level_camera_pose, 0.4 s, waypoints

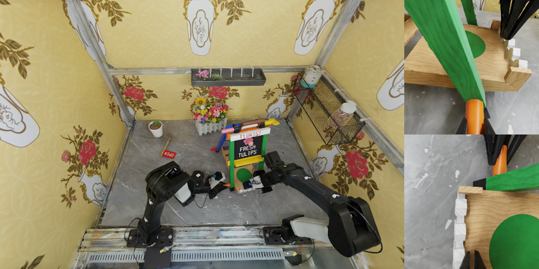R 231 805 350, -49 86 12, -25 -27 93, 6. L 106 845 366, 93 31 20, 23 -8 -97, 16. Camera 889, -1 76 65, 100 1 0
R558701338451586512475473593006 L527711341593531520523492403016

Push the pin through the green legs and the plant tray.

R560704331450586512474472593000 L526711342593530523526493404014
